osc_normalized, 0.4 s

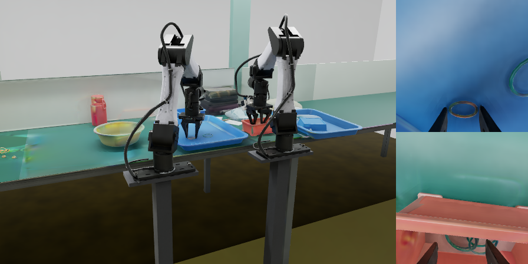R 265 -287 35, 4 1 -100, 14 -99 -1, 50. L 290 17 17, 0 1 -100, -55 -84 -1, 33. Camera -957 515 455, 88 -37 -30, -39 -92 0

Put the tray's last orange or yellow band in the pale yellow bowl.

[-0.002, -0.002, 0.005, 0.000, 0.000, 0.000, -0.11, 0.003, 0.003, 0.000, 0.011, -0.005, 0.000, 0.44]
